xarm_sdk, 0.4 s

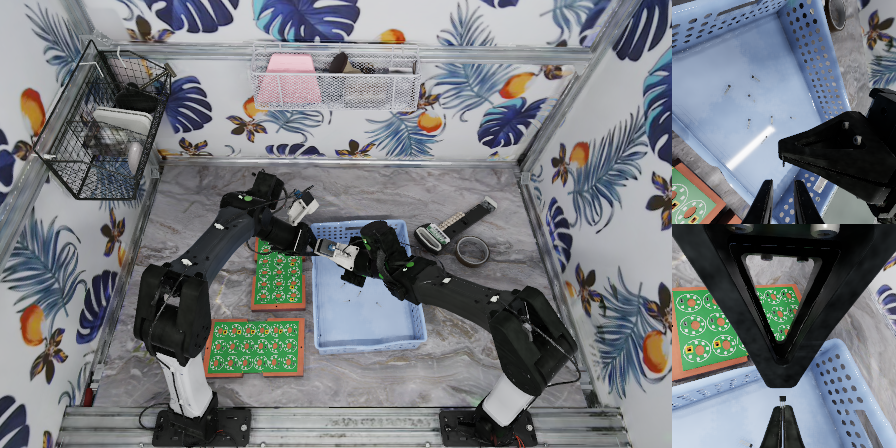R 349 28 135, 45 66 -60, 89 -30 34, 2. L 353 70 161, -2 -73 -69, -38 -63 68, 15. Camera -110 43 981, 55 -2 -84, 0 -100 2
right.set_servo_cartesian([349.3, 28.5, 135.3, 150.5, -46.9, 93.5])
right.set_gripper_position(21)
left.set_servo_cartesian([352.7, 70.3, 161.1, 135.4, -15.4, -16.5])
left.set_gripper_position(139)

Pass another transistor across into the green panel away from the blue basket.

right.set_servo_cartesian([349.3, 28.7, 135.6, 150.5, -46.8, 93.5])
right.set_gripper_position(0)
left.set_servo_cartesian([353.3, 63.1, 152.9, 135.5, -17.4, -17.2])
